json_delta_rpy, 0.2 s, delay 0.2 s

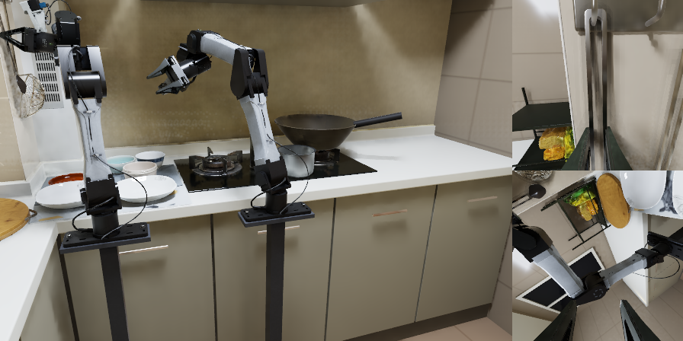R 265 68 355, -32 89 -33, -35 -44 -83, 49. L 388 467 493, 12 98 18, 99 -12 0, 17. Camera -940 131 467, 90 -29 -32, -30 -95 0

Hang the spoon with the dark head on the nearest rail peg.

{"left": {"position": {"x": -0.3, "y": -0.2, "z": 0.0}, "grip": 0.00}}
